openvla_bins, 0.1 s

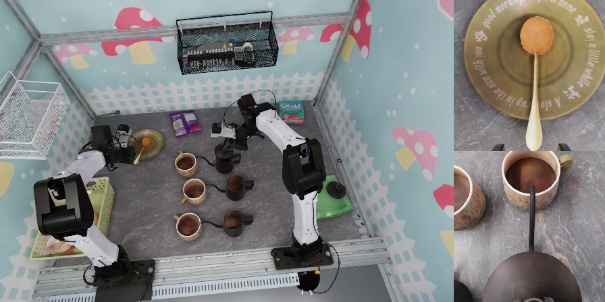R -6 -15 949, -62 47 63, -8 -83 55, 15. L -399 10 1007, 9 -3 100, 99 13 -9, 35. Camera 933, -2 -55 -84

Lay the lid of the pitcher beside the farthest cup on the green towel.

132 128 125 128 129 131 0 128 128 128 128 128 128 98
